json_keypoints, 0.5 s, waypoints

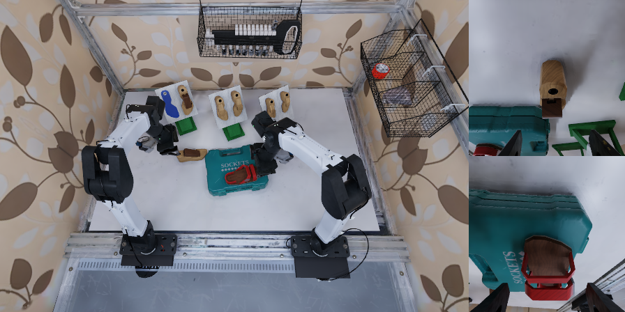R 267 -85 120, -6 30 -95, -97 -24 -1, 74. L 359 232 107, 6 -27 -96, 98 18 1, 62. Camera -122 -27 947, 47 3 -88, 1 -100 -2
{"right": {"points": [274.9, -121.0, 234.3, 313.1, -74.2, 120.5, 221.9, -96.3, 119.5]}, "left": {"points": [352.6, 264.5, 222.7, 399.5, 239.4, 107.7, 319.3, 224.6, 107.1]}}

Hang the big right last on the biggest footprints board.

{"right": {"points": [274.8, -121.0, 234.3, 313.3, -74.2, 120.5, 221.6, -96.4, 119.4]}, "left": {"points": [354.7, 259.7, 199.0, 401.0, 239.2, 82.7, 321.0, 220.7, 83.2]}}
